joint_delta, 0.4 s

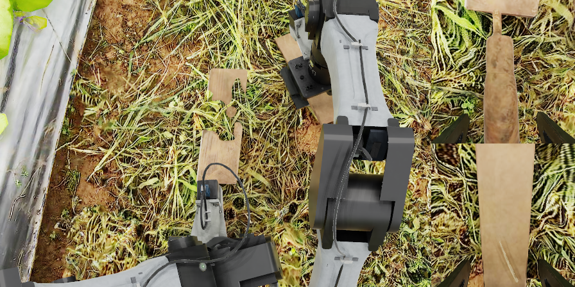R joints 4 125 98 -69 3 -24, 390 -159 30, -11 -6 -99, 48 -88 0, 76. L joints -69 78 38 -40 -13 -77, 121 -25 29, 27 -8 -96, 15 -98 13, 76. Camera 61 -30 1044, 22 3 -98, 12 -99 0

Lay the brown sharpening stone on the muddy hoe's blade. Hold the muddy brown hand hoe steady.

R500488502500499505499 L500500500500500500499
